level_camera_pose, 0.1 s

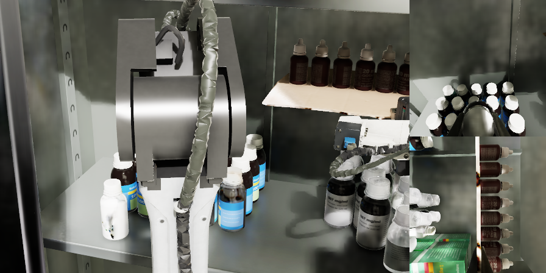R 265 278 744, -11 0 99, 1 -100 0, 1. L -13 302 864, 19 15 97, 96 16 -22, 29. Camera 526, 0 39 92, 100 0 0
R566570436489500599501400500001 L497576466519515597596516478029

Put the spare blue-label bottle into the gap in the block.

R566570436489500599501400500000 L500572464520510597596520478000
